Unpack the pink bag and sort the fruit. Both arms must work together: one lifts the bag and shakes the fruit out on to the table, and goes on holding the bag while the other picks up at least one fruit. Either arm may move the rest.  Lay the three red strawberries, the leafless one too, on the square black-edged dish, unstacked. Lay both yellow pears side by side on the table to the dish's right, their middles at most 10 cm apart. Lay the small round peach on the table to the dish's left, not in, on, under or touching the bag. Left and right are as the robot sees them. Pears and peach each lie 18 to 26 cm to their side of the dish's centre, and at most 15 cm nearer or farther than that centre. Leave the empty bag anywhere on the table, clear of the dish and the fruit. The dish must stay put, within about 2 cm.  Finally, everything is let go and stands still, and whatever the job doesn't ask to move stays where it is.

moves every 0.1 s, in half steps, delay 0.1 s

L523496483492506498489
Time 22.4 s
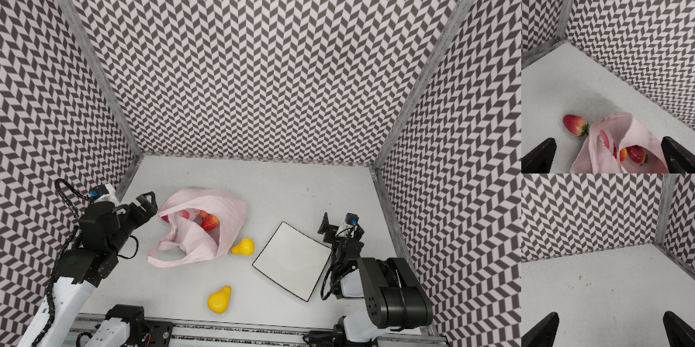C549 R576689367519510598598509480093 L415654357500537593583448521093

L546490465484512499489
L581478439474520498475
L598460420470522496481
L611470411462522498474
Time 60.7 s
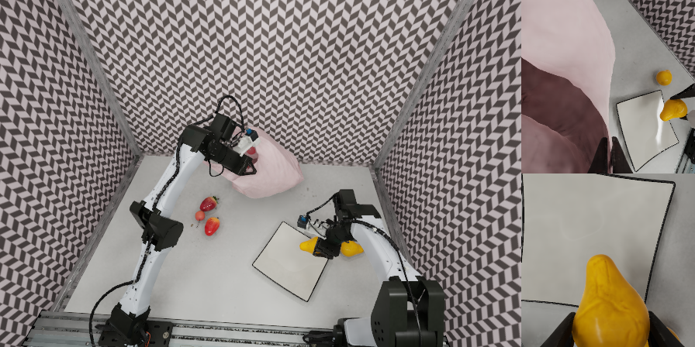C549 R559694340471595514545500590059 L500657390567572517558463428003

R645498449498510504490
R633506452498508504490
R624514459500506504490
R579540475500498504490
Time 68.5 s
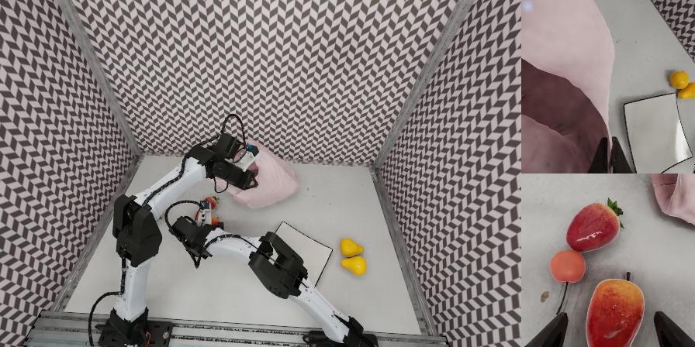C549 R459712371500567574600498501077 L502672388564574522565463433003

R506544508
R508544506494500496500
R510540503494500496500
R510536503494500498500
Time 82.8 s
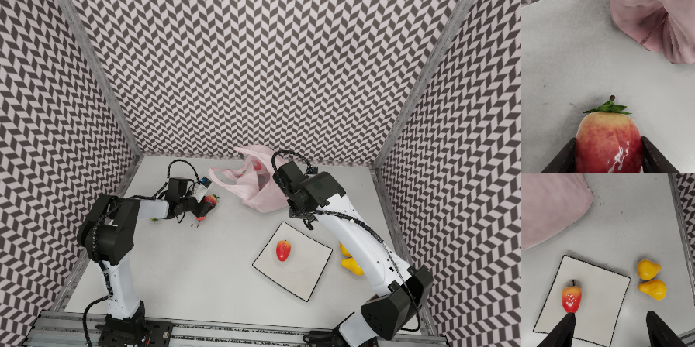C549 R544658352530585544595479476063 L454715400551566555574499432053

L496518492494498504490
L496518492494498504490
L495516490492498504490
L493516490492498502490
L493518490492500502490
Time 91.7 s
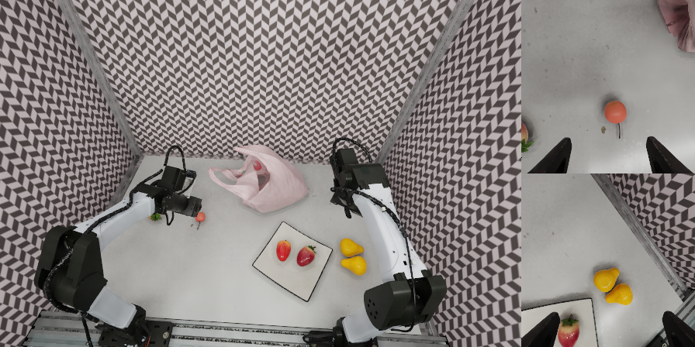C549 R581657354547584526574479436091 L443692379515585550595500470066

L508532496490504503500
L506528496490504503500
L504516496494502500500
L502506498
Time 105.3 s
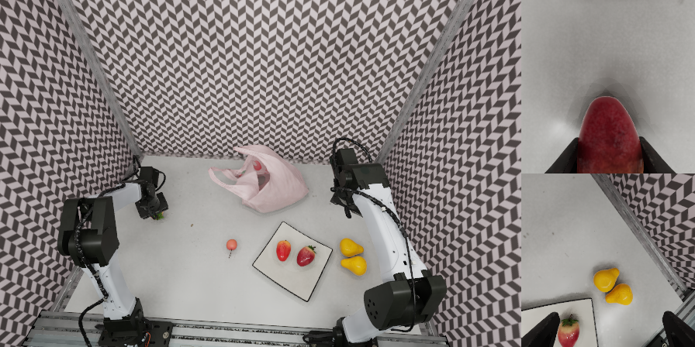C549 R581657354547584526574479436091 L401717387484595528586499551048

L495510490498496500460
L495508490
L495510490
L495510490
L495508490
L495508490
L495510490
L495508490
L495508490
L497480488
L497450486
L509404479498500500490
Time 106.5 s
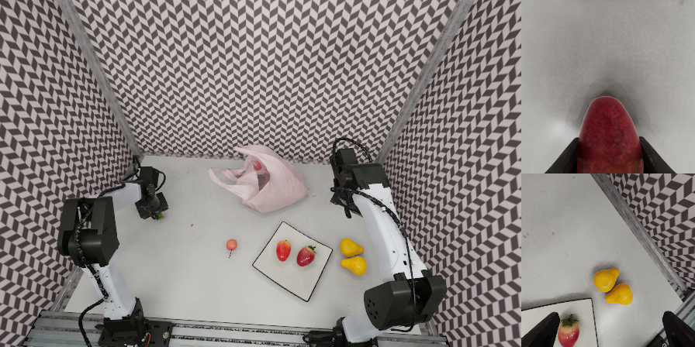C549 R581657354547584526574479436091 L401716387484595528586499552048

L521358475
L566352462504512502490
L605372446506522502490
L642426422500532502490
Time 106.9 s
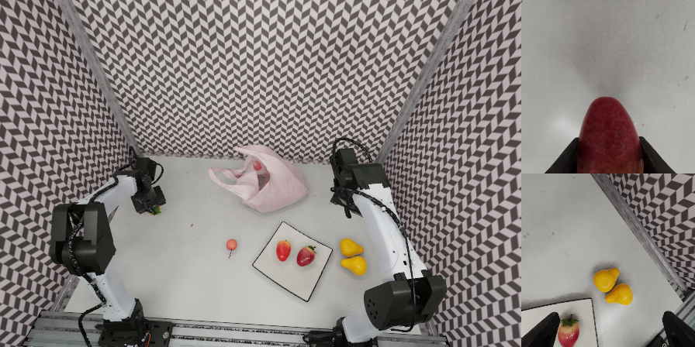C549 R581657354547584526574479436091 L405701384485595528587499550048

L649468409496534502490
L643490406494532502490
L639490414498530504490
L640482422502530502490
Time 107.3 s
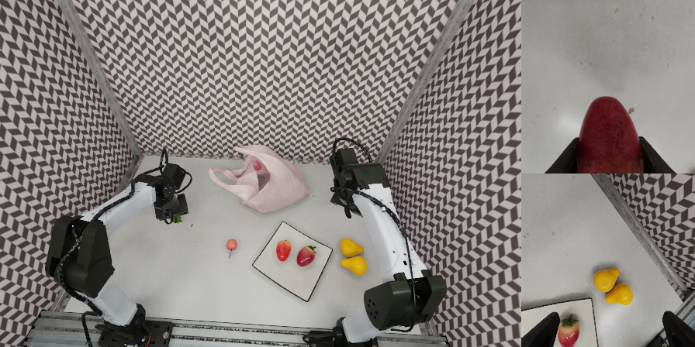C549 R581657354547584526574479436091 L435697370493596529596499527048

L638480424504530502490
L636480424504528502490
L634482422504528502490
L636480426506528502490
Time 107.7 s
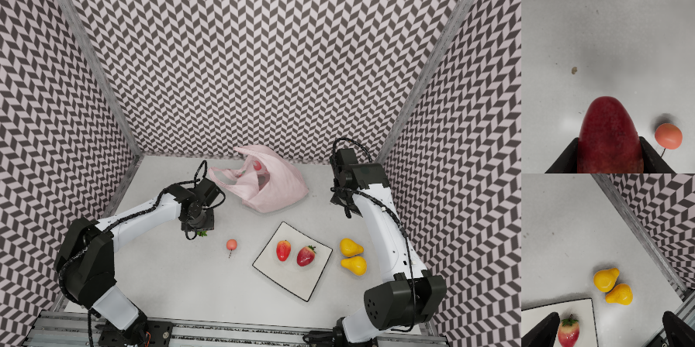C549 R581657354547584526574479436091 L460697357499596530600499505048

L638480432506528502490
L643480438506528500490
L643482438504528502490
L643482436504528502490
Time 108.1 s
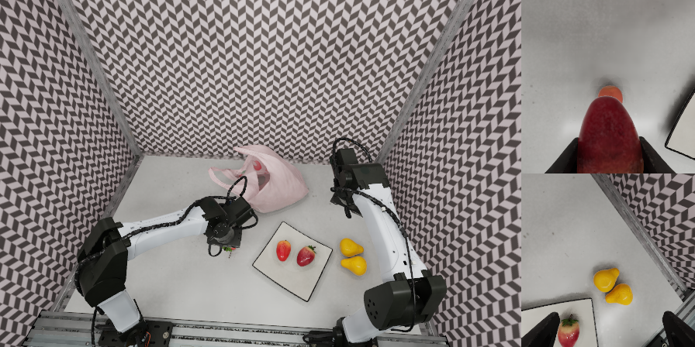C549 R581657354547584526574479436091 L485696345505595530599499485048

L642482434504530502490
L640484432504530502490
L638484430504530502490
L630494434504530504490
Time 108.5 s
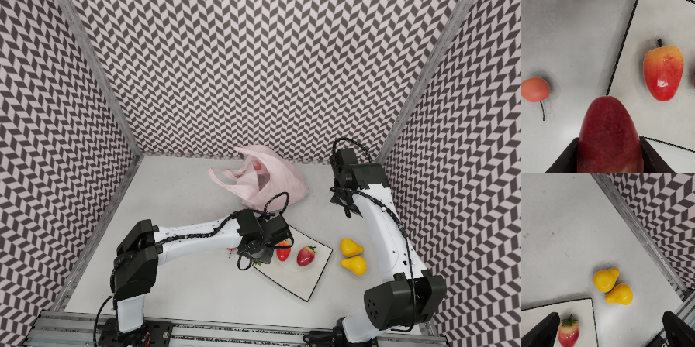C549 R581657354547584526574479436091 L510696334512595528594498467048

L623502439504528504490
L584532459504520506490
L551558477504514506490
L518566493504508506490
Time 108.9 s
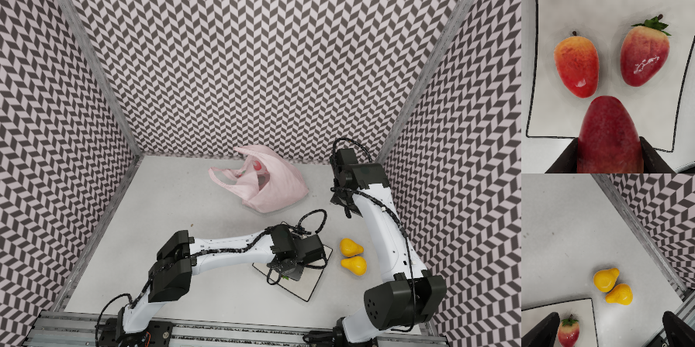C549 R581657354547584526574479436091 L528701325515595527589498455048

L510564505506506502490
L506546508506504500490
L508530508506504500490
L508514508506504498490
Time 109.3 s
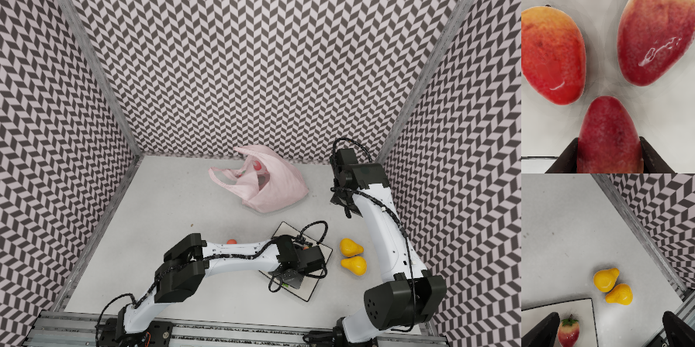C549 R581657354547584526574479436091 L529711324514595526589499454048

L506506508506504500490
L500504506504504502490
L498500506
L498500504
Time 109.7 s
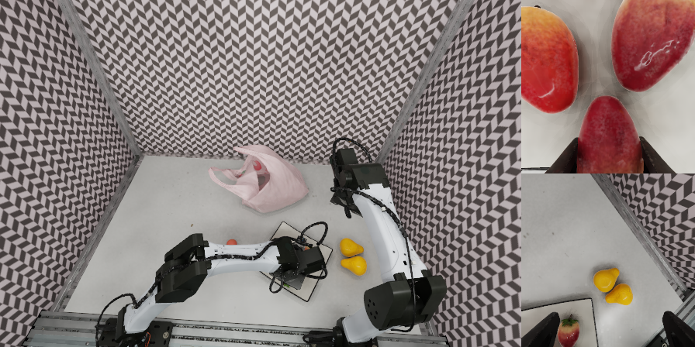C549 R581657354547584526574479436091 L530712325516595527589498454048

L496500504
L496500504504502504515
L496500504504502504515
L496502504504500502513
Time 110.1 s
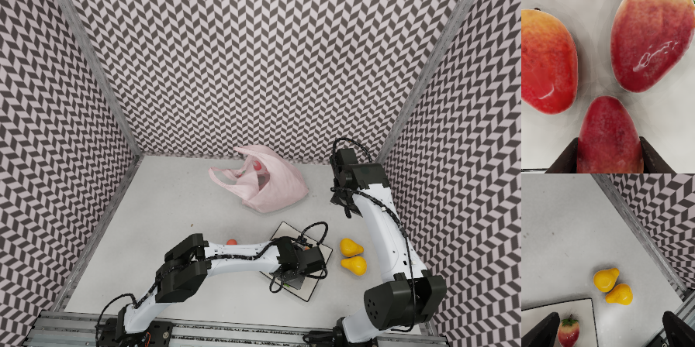C549 R581657354547584526574479436091 L530712325516595527588499453061

hold
hold
hold
hold
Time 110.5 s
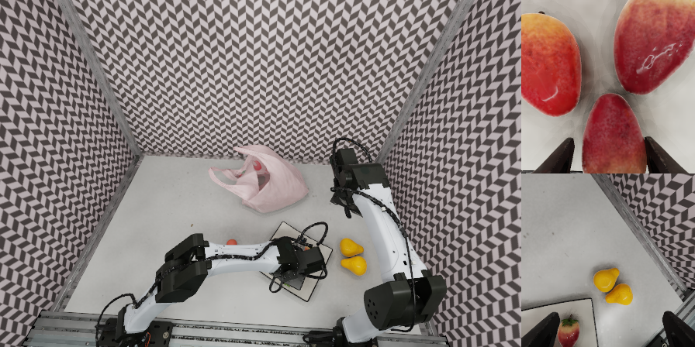C549 R581657354547584526574479436091 L529712325515595529588500453061

hold
hold
hold
L502498498
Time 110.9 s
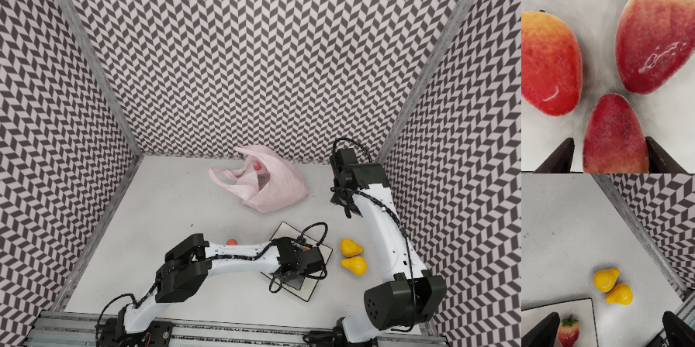C549 R581657354547584526574479436091 L529712325515595529588500453061

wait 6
L498470494
L495442490
L493406486
L495370486
L495358482500500494532
L487362479500500496532
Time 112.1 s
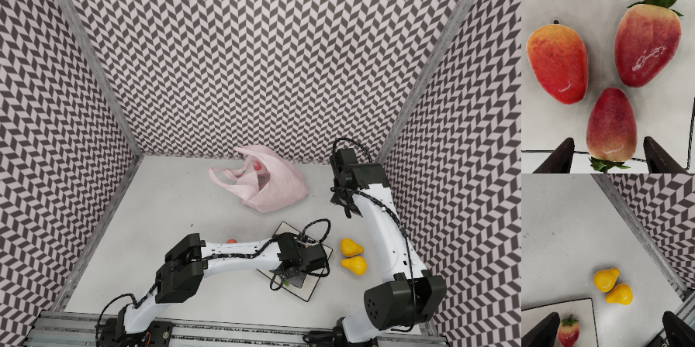C549 R581657354547584526574479436091 L530701325514595528588501453075

L481400483500498498517
L479436487
L479464491
L488468495
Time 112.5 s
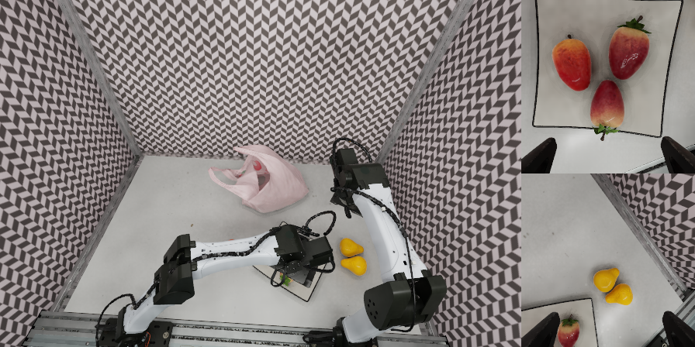C549 R581657354547584526574479436091 L528693323513595528588502453092

L496466496
L500466496502498494500
L502466498502500494500
L502470498502500494500
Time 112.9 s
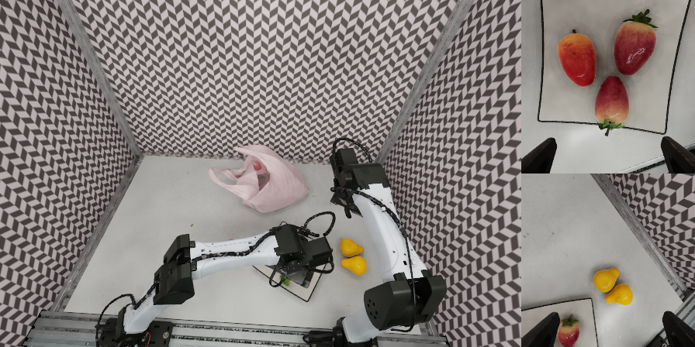C549 R581657354547584526574479436091 L528691323513595528588502453092

L500480500
L500492500
hold
L502506500
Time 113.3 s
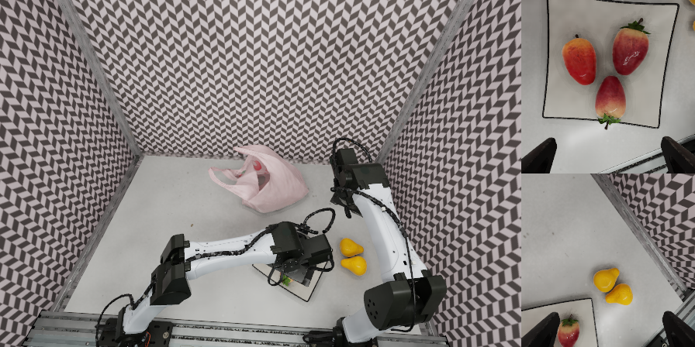C549 R581657354547584526574479436091 L527688322515595529588500453092

L502508500
L502508500
L502508500
L502508500
L502508500
L502508500
L502508500
L502508500
L502508500
L502508500
L502508500
L502506502
L500506502
hold
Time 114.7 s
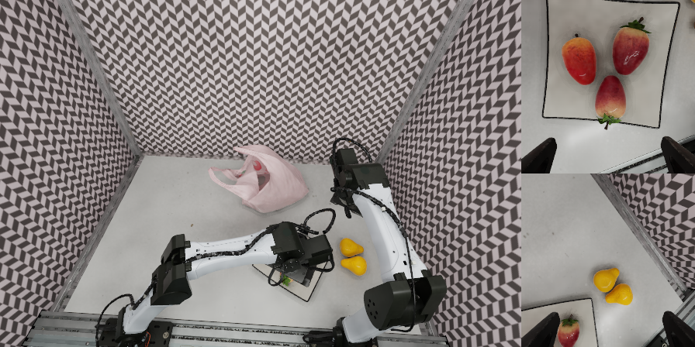C549 R581657354547584526574479436091 L527688322514595528588501453092

hold
hold
hold
hold
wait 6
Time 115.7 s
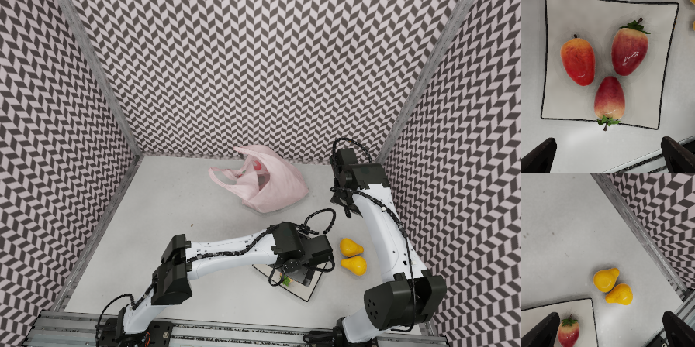C549 R581657354547584526574479436091 L528689322515595528588500453092

hold
hold
hold
hold
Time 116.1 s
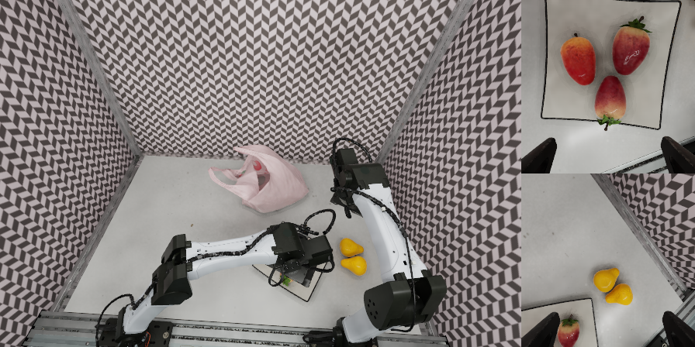C549 R581657354547584526574479436091 L527689322514595528588501453092

done
